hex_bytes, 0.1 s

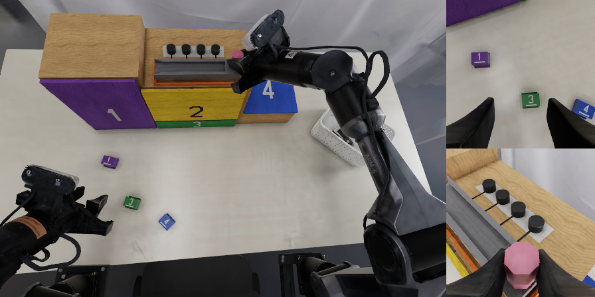R 69 420 337, -61 58 54, 66 0 75, 24. L -226 497 45, 16 87 47, 95 0 -32, 44. Camera 707, 8 95 30, 100 -9 0

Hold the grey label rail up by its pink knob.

7F9804808800800800FFF8008008008008008008FD
